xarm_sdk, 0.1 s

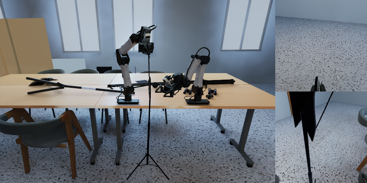R -221 45 176, -53 83 -16, 84 54 1, 92. L -296 139 476, -92 -18 -35, -19 98 -2, 3. Camera -1335 174 594, 94 3 -34, 3 -100 -1
right.set_servo_cartesian([-220.9, 44.8, 176.5, 175.4, -80.7, 127.3])
right.set_gripper_position(850)
left.set_servo_cartesian([-296.4, 138.6, 476.5, -176.8, -69.3, -172.1])
left.set_gripper_position(30)

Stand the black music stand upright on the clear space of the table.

right.set_servo_cartesian([-241.3, 57.9, 150.3, 176.8, -81.8, 127.0])
left.set_servo_cartesian([-314.4, 152.2, 484.5, -182.2, -68.5, -174.4])
left.set_gripper_position(0)
